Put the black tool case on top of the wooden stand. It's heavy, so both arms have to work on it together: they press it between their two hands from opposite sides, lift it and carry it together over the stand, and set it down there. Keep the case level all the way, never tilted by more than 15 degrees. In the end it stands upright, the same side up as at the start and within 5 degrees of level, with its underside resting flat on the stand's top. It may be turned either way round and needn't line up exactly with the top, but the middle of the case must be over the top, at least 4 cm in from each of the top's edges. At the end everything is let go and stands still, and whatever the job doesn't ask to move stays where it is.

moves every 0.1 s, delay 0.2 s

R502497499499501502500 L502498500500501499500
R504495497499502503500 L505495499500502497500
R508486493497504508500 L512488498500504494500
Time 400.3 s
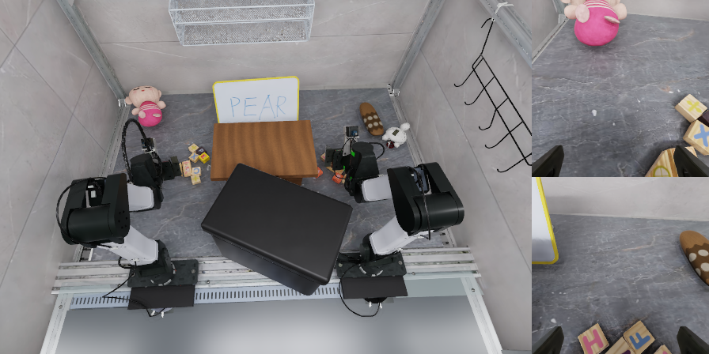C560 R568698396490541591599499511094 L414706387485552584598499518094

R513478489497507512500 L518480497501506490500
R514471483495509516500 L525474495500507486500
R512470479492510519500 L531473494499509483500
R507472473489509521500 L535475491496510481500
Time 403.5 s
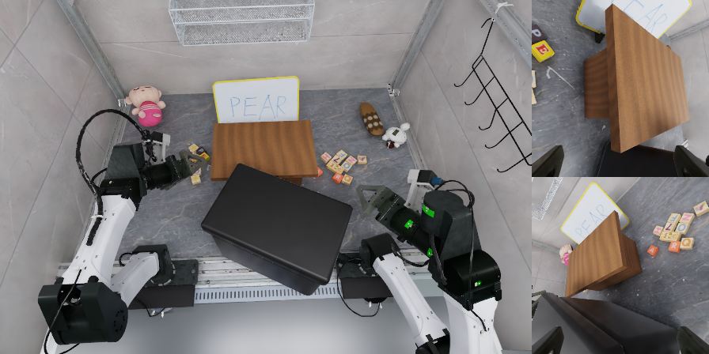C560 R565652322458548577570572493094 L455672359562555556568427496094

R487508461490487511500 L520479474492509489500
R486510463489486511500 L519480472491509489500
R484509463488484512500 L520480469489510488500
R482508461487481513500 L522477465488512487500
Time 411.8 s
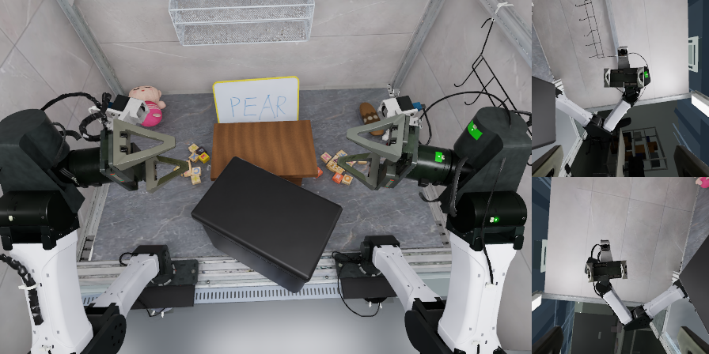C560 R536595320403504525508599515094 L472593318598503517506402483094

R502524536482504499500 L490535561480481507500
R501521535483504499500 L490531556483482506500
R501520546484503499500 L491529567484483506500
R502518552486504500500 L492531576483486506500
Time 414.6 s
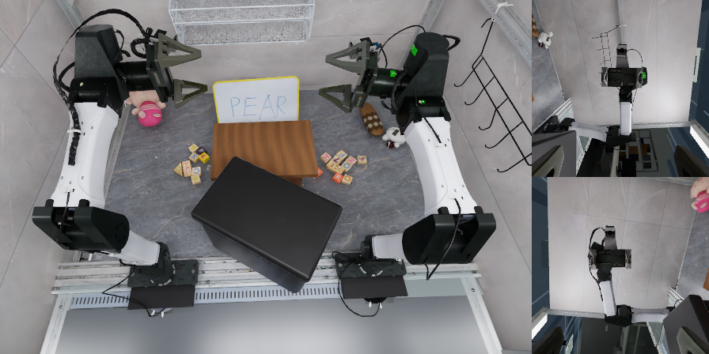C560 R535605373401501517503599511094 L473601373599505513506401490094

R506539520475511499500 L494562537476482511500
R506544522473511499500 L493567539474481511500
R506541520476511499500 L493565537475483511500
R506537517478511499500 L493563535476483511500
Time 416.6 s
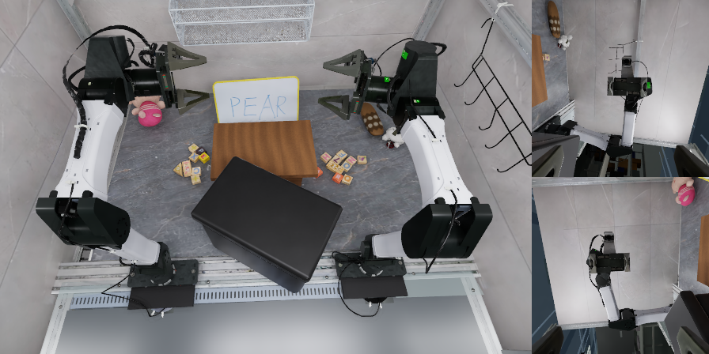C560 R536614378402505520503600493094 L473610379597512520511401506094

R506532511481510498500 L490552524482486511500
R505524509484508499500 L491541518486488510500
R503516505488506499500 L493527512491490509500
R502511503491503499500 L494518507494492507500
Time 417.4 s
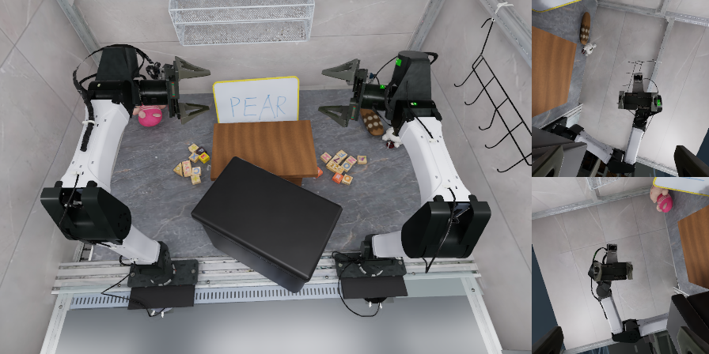C560 R538623381405512529504597475094 L470625384593525527518405526094

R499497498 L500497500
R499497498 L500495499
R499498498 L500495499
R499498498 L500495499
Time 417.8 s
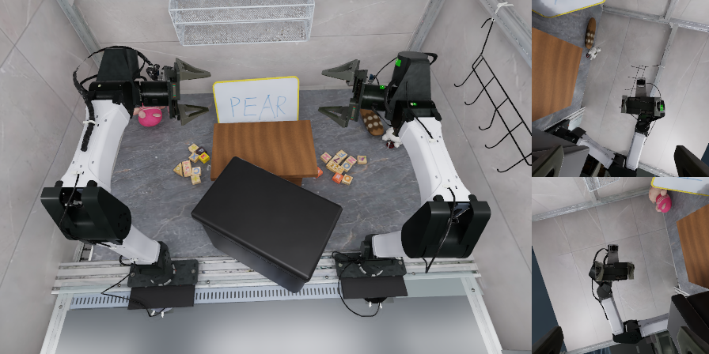C560 R538623381405512529504597474094 L470627385592526529519405527094

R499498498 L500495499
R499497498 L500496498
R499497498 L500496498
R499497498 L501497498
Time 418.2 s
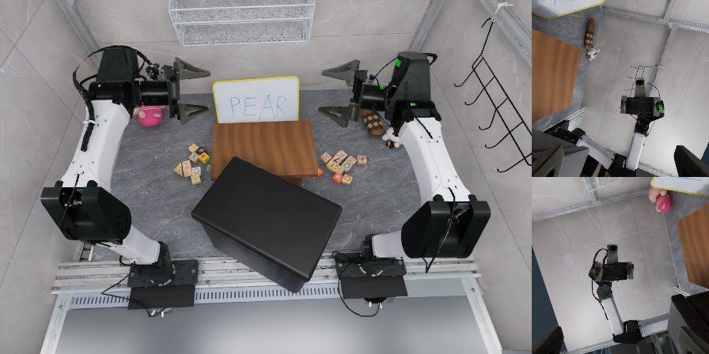C560 R538623382405512529504597475094 L470626385592526529518405526094

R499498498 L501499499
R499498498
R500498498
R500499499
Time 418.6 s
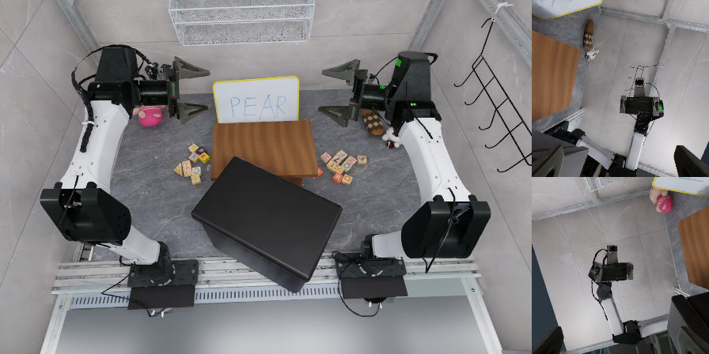C560 R538623381405511529504597476094 L470625385592525529518405525094

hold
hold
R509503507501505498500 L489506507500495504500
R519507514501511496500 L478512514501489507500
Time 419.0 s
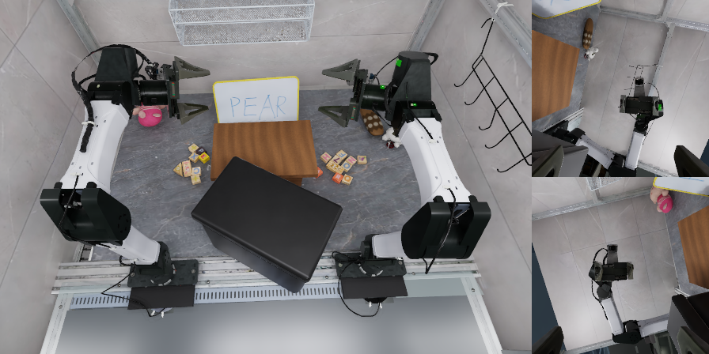C560 R538623381405511529504597476094 L470625385592525529518405525094

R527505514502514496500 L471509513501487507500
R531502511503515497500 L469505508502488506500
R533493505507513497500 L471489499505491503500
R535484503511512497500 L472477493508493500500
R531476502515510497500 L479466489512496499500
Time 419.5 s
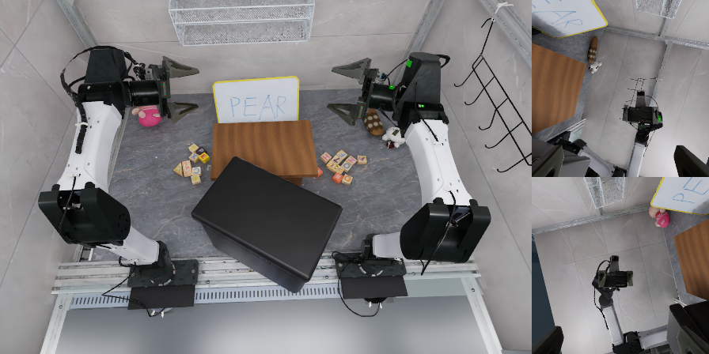C560 R546623384409512541503597478094 L460626388587528540518405525094

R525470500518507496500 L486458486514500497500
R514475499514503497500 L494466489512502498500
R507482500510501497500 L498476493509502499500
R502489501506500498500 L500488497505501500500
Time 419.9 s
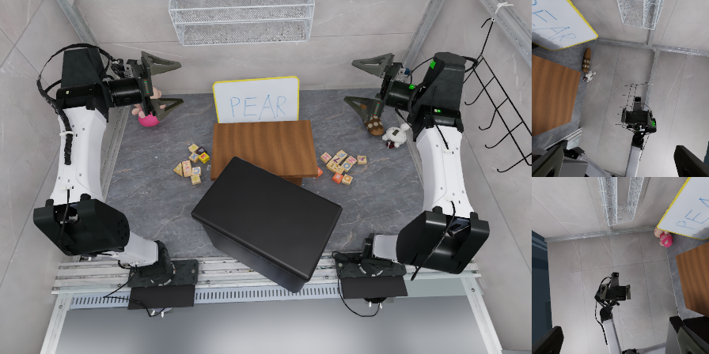C560 R555617384414508550503599489094 L454617385586522546515403517094

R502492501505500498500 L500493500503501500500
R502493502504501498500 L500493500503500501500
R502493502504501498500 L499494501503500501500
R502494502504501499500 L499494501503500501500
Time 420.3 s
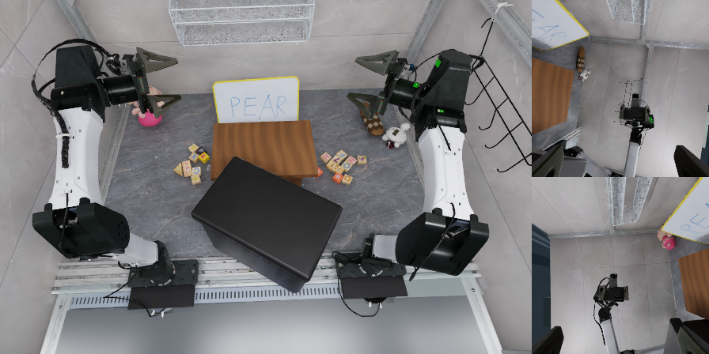C560 R555615384414507550503600492094 L454615384587520546515402515094

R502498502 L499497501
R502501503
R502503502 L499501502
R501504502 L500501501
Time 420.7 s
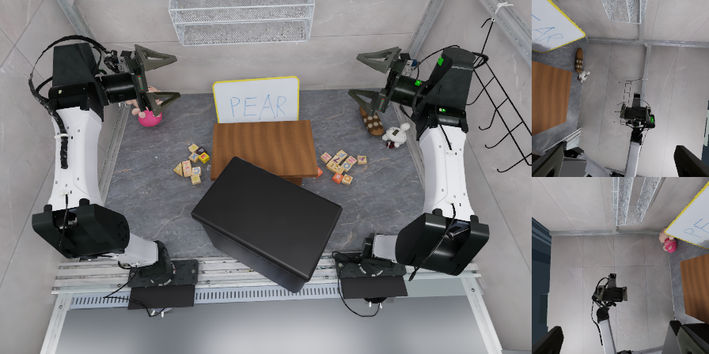C560 R555613384414506550505600497094 L454613384587519546516402512094

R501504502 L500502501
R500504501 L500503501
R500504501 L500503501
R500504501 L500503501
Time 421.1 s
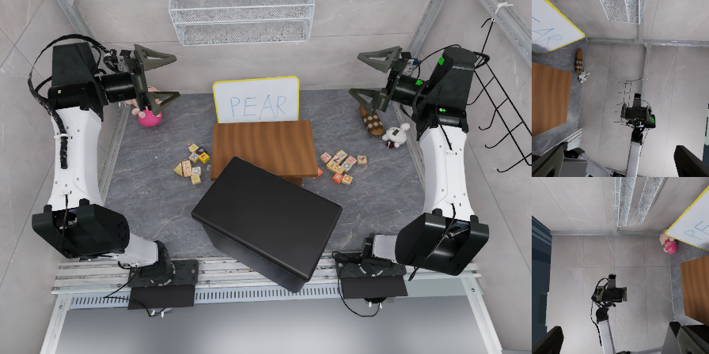C560 R555613384414505551505600497094 L454613384587519546516402511094

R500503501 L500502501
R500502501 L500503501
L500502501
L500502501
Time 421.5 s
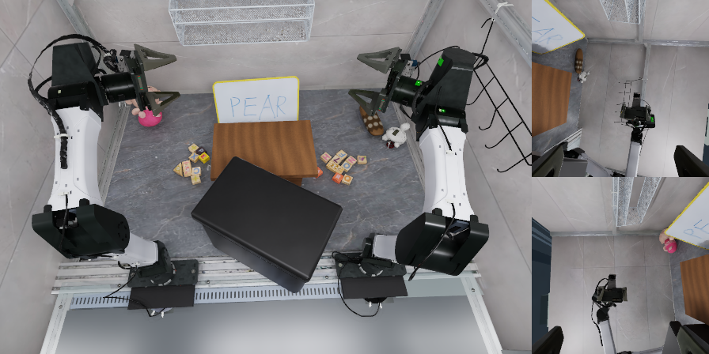C560 R555614384414506551504600496094 L454613384587519546516402511094

L500502501
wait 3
R498501495499500499500 L501503498
R496501490 L502505496
R490502476498502497500 L504510492498501501500
R486500463499503495500 L505513487
R486498465500502495500 L505508486500501502500
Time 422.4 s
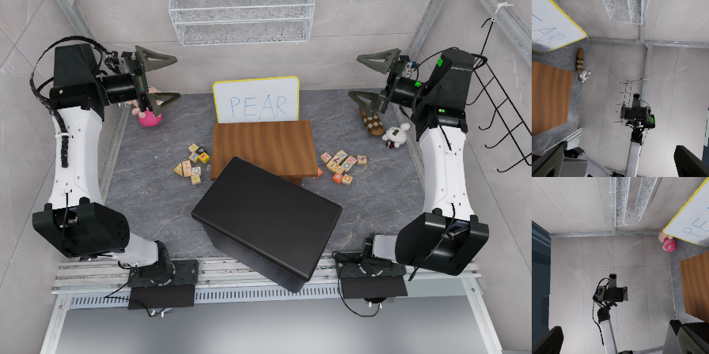C560 R555615382415508552505600493094 L454617384587520545515402514094

R486500462501502494500 L506509483
R487507464499502494500 L507508482501502503500
R487511461498503493500 L508513481500502504500
R487509456500502492500 L509513481501502504500
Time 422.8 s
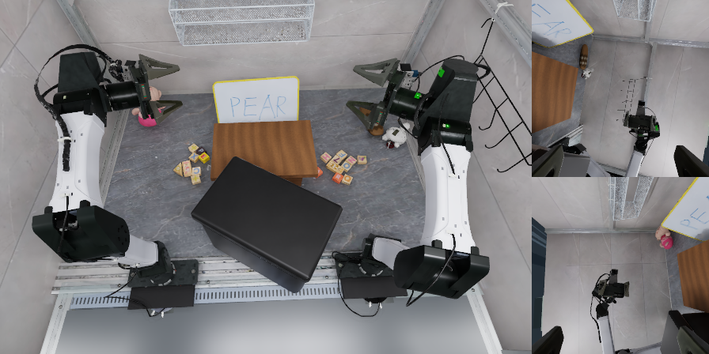C560 R551613372416510553509599494094 L455620381587522544516403516094

R488510454501502492500 L509516480500502504500
R489512456500502492500 L508516479500502504500
R490514456500501492500 L508515480500502504500
R492514457500501491500 L507516480500502504500
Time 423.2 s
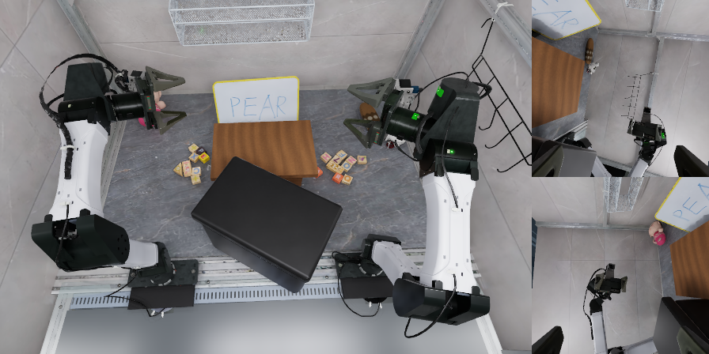C560 R547615355418515555516599497094 L458625375588525541519403517094

R494515457500501491500 L508517480500502504500
R495516456500500491500 L507517480500502504500
R496516454501500491500 L507517480500502504500
R496516456502499492500 L507516481500502504500
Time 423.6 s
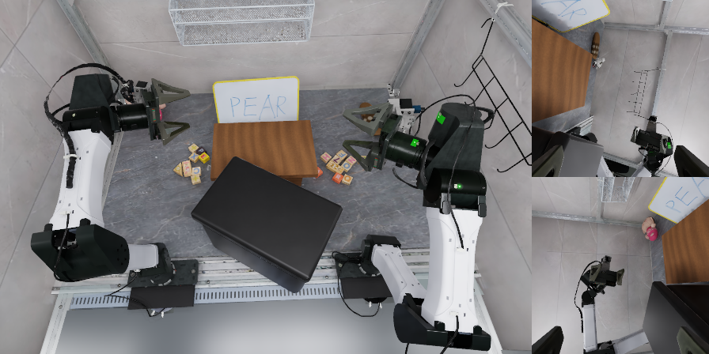C560 R545616343419519556523597500094 L459630371588527539522404518094

R497515454503499492500 L507517481500503505500
R499514453504498492500 L507517480500503505500
R500515454503498492500 L506518480500503504500
R502516453503497493500 L506519479500503504500
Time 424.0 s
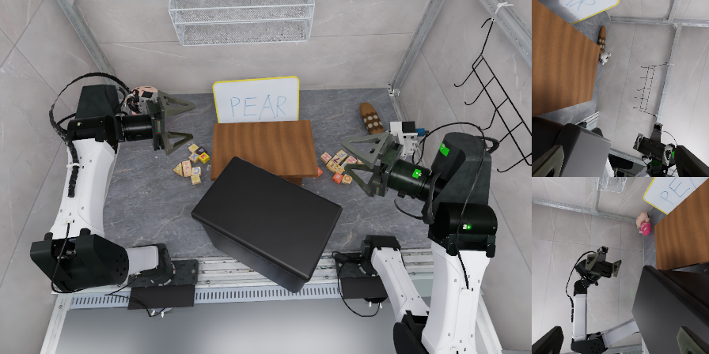C560 R545620329421522557529596504094 L461634366588530536525405518094

R505516454504498493500 L506518479500503504500
R508516458503501494500 L506517480501503504500
R509521460502501494500 L505517480501503504500
R508523458502498495500 L505518480501503504500
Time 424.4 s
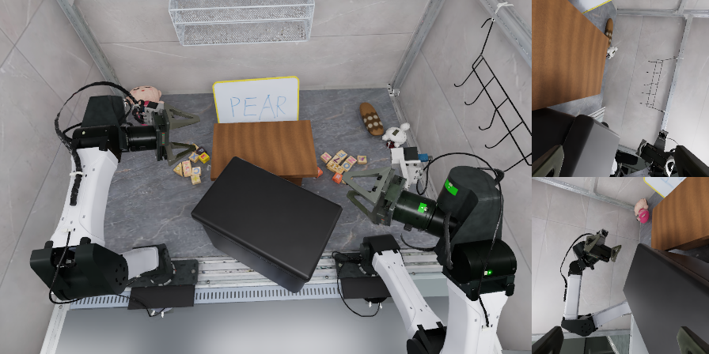C560 R545625315419524553534594509094 L463640361588533533528406518094

R508524457502497495500 L505518480500504504500
R506532462498495496500 L505518480500504504500
R504539469493495497500 L505518479500504505500
R503543474491495497500 L505518479500504504500
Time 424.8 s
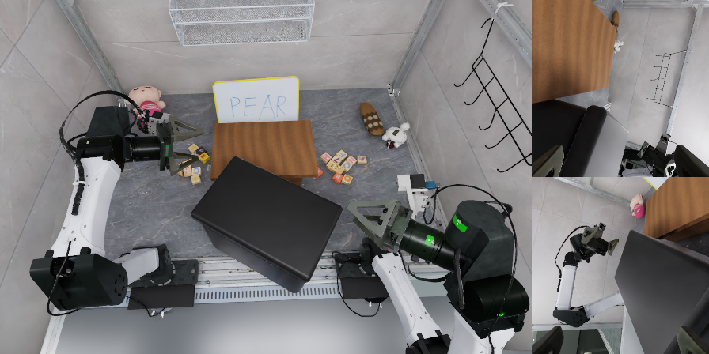C560 R547631303418525552536592512094 L465645356589535530531406517094

R500542481488495498500 L505519478501504504500
R498538487487495499500 L504519479501504504500
R497534491487495500500 L503517481500503504500
R496524490491495501500 L503513485500503504500
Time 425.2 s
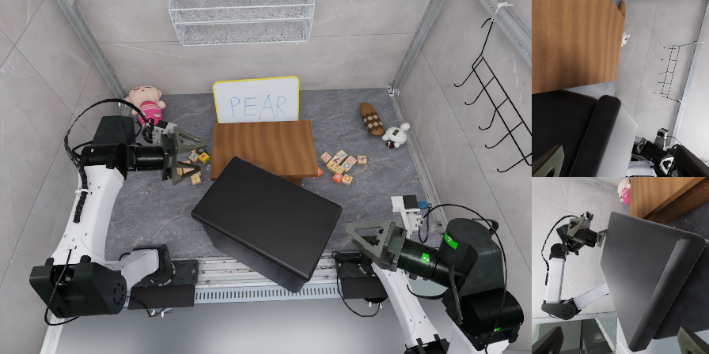C560 R548645299418534545539592500094 L466650350589538527535408515094

R496518490492495502500 L502512487500503503500
R496514491493495502500 L502512487500503503500
R496513493493496502500 L502512487500502503500
R496511493494496502500 L502510488500502502500
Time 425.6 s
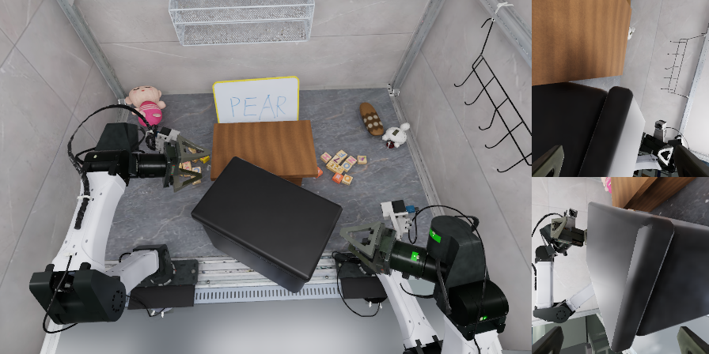C560 R547652299417539540539592492094 L467653347588540525537408514094

R496509492495496503500 L502509489
R497507492495496503500 L501508491
R497507493495497502500 L502508491500502502500
R497507493495497502500 L502507490500502502500
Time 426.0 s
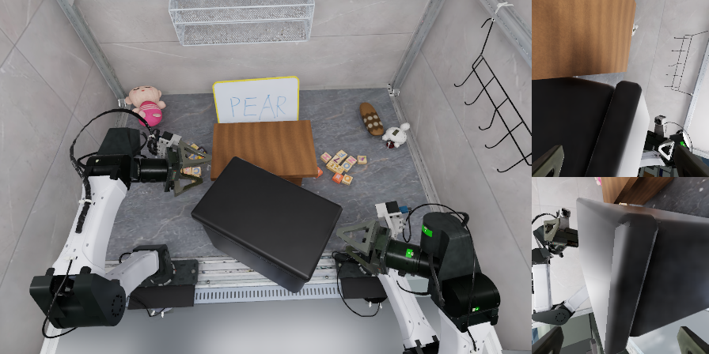C560 R547655299416540537539591488094 L467655345588540524538408514094

R497506493496497502500 L502506491
R497504493497497502500 L501506492
R497501493499497502500 L501505494
R498500492499497502500 L501505494
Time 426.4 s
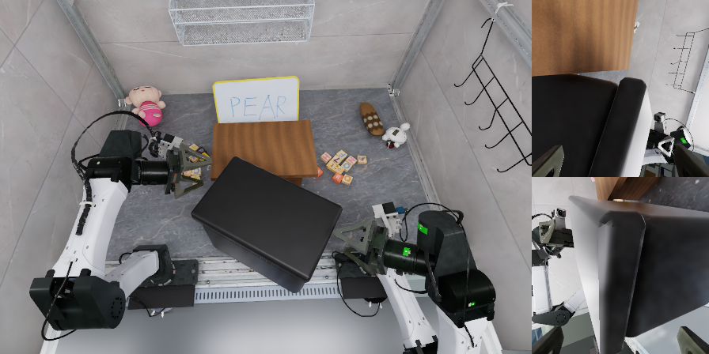C560 R546657299416542535539591485094 L467656344588541523538409513094

R498500493500498502500 L501504494
R498500493 L501504494
R499500494 L501503495
R499500496 L500502497
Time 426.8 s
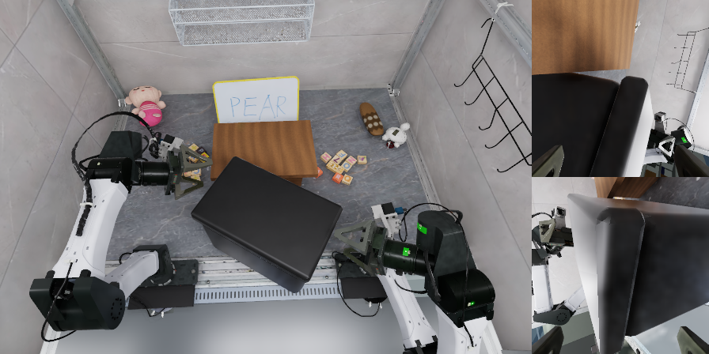C560 R546657298415541534538591485094 L468656343588541523539409513094

hold
hold
hold
hold
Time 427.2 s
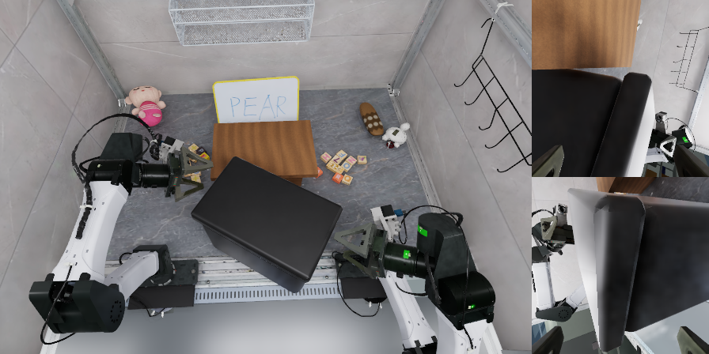C560 R546657297414540533537592485094 L468657343588542522540409514094

hold
R493498504501497504500 L508498495501504498500
R485496508502493508500 L516497490501508497500
R482495510504491511500 L520495487501510496500
R482491510507489512500 L519493488501510495500
R485488506509488511500 L516492491501508494500
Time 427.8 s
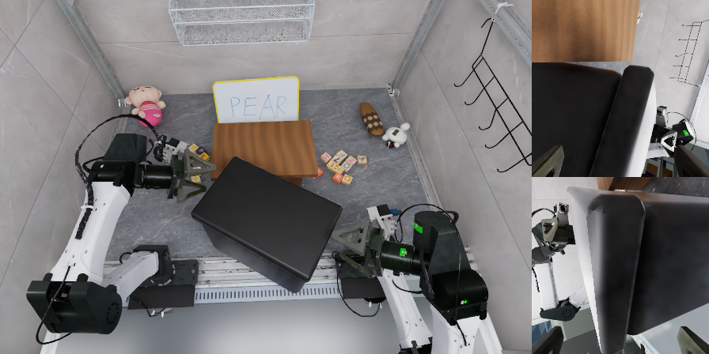C560 R543658299412537530533593483094 L471658339590541515540409511094

R487488505510489511500 L514493492501507494500
R490489504509491509500 L512493494501505494500
R492491503508493508500 L510492495501504495500
R495492500507494505500 L506492498501503495500
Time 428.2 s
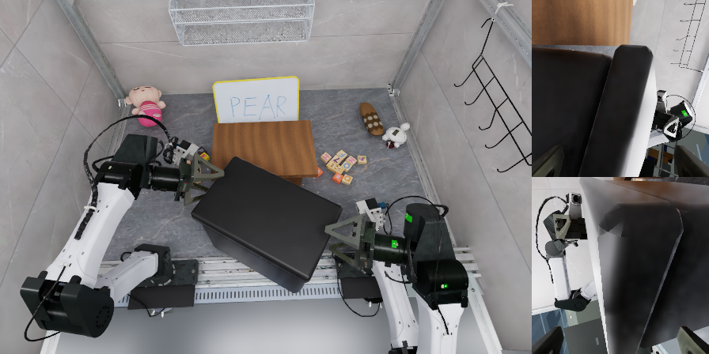C560 R539657302407526524524596488094 L476658337592539508539408507094

R497494499506495503500 L505492498500503496500
R498488499505497502500 L505485497500502495500
R498482500505498502500 L505478497500501494500
R498479499506497502500 L506472496501503492500
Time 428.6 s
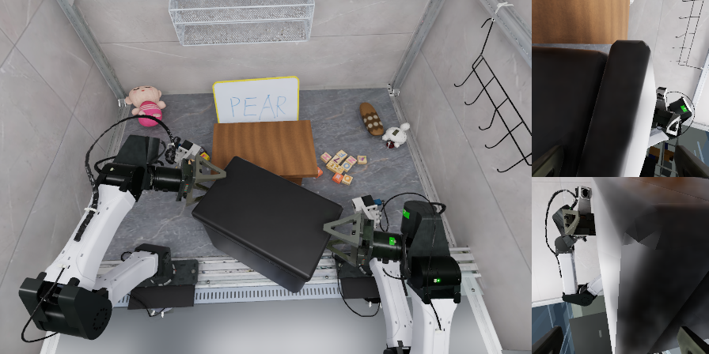C560 R538655302405521522520598492094 L476657337592539509539408506094

R498478498508496503500 L507467494503505490500
R497479496510494503500 L509460491506508486500
R497478494512494503500 L509458488508510484500
R497479495512494503500 L507463490507508486500
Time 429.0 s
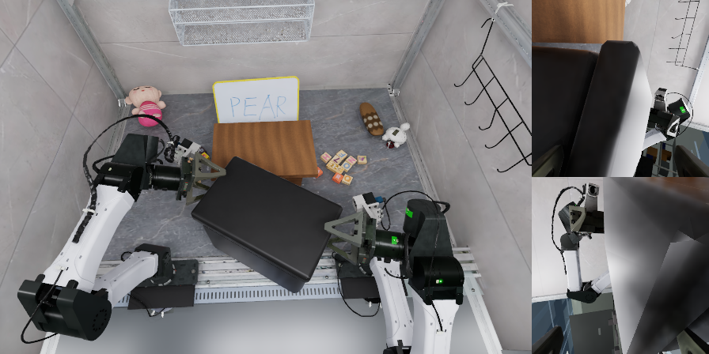C560 R538652302404519522518598494094 L477654336593536508536407506094

R497479494511493503500 L507463491507508486500
R497479494511493503500 L507463491507508486500
R497479494511494503500 L507463491507508486500
R497479495511494503500 L507463491507508486500
R497479494511494503500 L507464491507508486500
R497479494511494504500 L507464490507508487500
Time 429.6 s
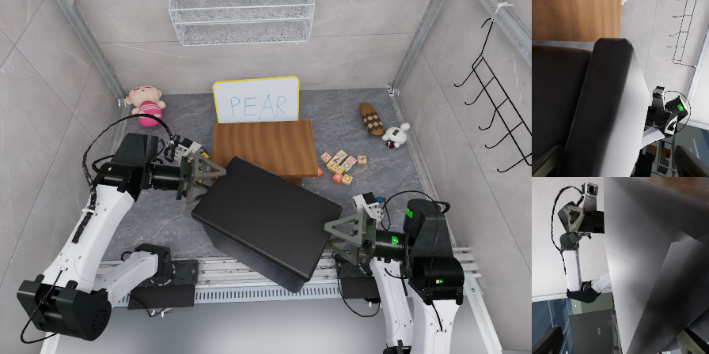C560 R538652301404519522519598495094 L477654336593536508536407506094

R497480494511494504500 L507465490508508487500
R497481495512494504500 L507466490508508487500
R497482496511495504500 L506468490507509488500
R497485497510495504500 L506473490505509489500
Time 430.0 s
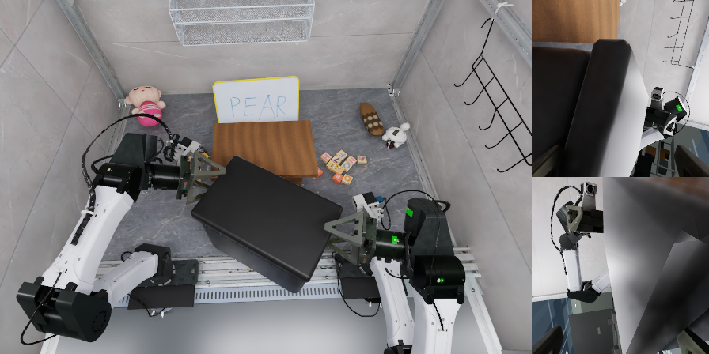C560 R538651301404519522519598496094 L477652337593535510535406504095

R498488497508495503500 L506479489502509490500
R498490498507495503500 L506484488501509490500
R498491499506496502500 L506485487500509490500
R498491500506497502500 L505485487500509490500
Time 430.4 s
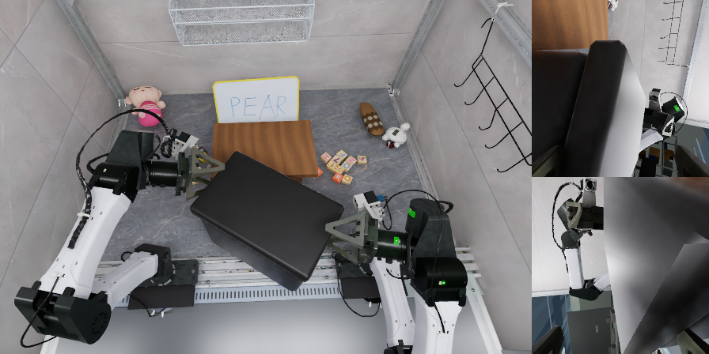C560 R537649300404517520518598500094 L477649337593533512534406500095

R499492500506497502500 L505486487499509491500
R499494500505497502500 L505486487499509491500
R499494500505498502500 L505487486499509491500
R499495501505498502500 L505487486499509491500
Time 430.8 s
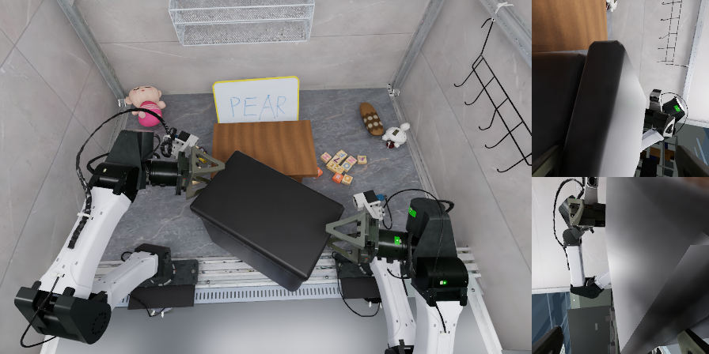C560 R537648300403517519517599500094 L477649338594533512533406499095

R499496501505498502500 L505487486499509491500
R499496501505498501500 L505487486498509491500
R499494502505499501500 L505485484498509490500
R500491503505500501500 L504483482497509490500
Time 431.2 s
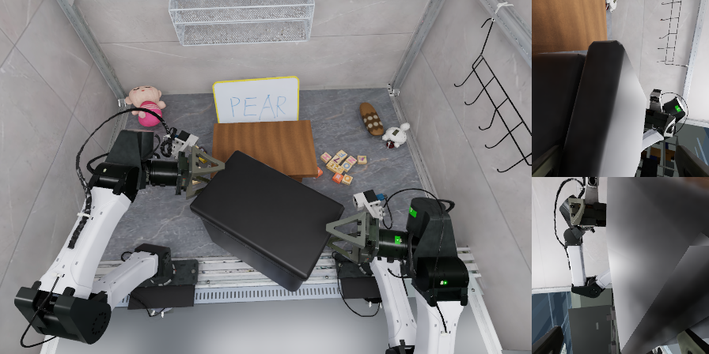C560 R537648300403516519517599500094 L477648338594533512533406499095

R500487505504501501500 L504479477495510488500
R501484509504503500500 L503475471492510487500
R502478515503506499500 L502469463488511485500
R503475521501509499500 L502465455485513483500
R506462530501513499500 L499452451487510482500
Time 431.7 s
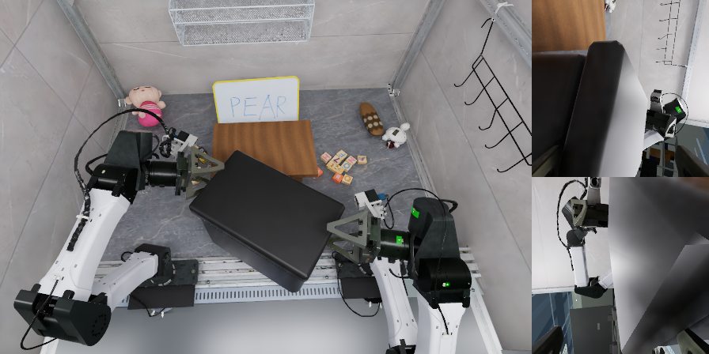C560 R537644300403516520516599499094 L477647337594532514533405499095

R509451537502518498500 L496440448490509482500
R510443539504520500500 L496430448492508482500
R509458535506517499500 L500443454492511483500
R509459533506517501500 L502447458491512484500
